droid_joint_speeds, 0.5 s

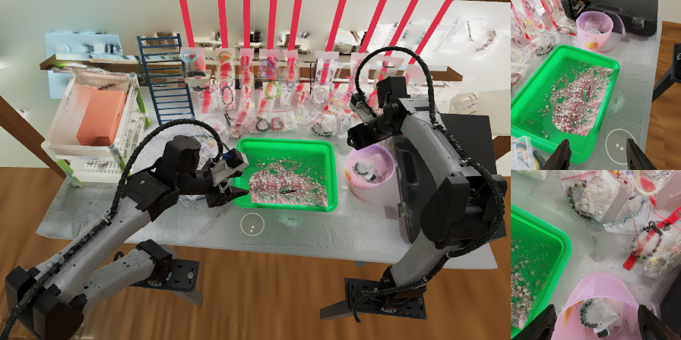R joints 10 105 91 -55 -3 -21, 421 -227 148, 35 12 -93, 50 -86 8, 75. L joints -28 51 42 -30 32 22, 200 105 209, 33 -78 -53, -92 -40 2, 51. Camera -125 49 871, 48 3 -87, 10 -99 2

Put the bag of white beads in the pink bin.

[0.19, 0.32, 0.22, 0.34, 0.25, 0.57, 0.18, 0.00, 0.00, 0.00, 0.00, 0.00, 0.00, 0.44]
